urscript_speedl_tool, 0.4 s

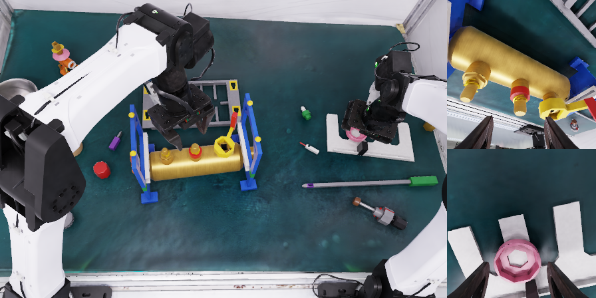R 370 696 405, 8 97 23, 93 1 -37, 65. L -40 587 317, 19 96 -19, 78 -3 62, 52. Camera 724, 4 90 44, 100 -5 0

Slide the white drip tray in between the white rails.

speedl(in_tool([0.001, -0.001, 0.011, 0.00, 0.00, 0.00]), a=5) # right
rq_move(73) # right
speedl(in_tool([0.000, 0.000, 0.000, 0.00, 0.00, 0.00]), a=5) # left
rq_move(109) # left
